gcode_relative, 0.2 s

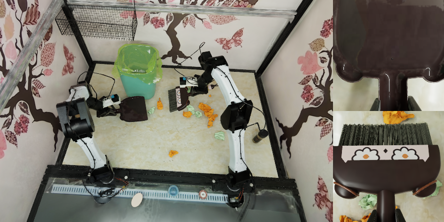R 426 -100 160, -1 37 -93, 100 10 2, 21. L 332 326 77, 14 -58 -80, -97 -24 1, 29. Camera -177 28 983, 51 1 -86, 5 -100 2

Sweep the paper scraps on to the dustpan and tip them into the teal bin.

T1 G91 G1 X-0.7 Y0.6 Z-0.5 A0.0 B0.2 C0.1 S0.0
T2 G91 G1 X0.0 Y0.0 Z0.0 A0.0 B0.0 C0.0 S0.0
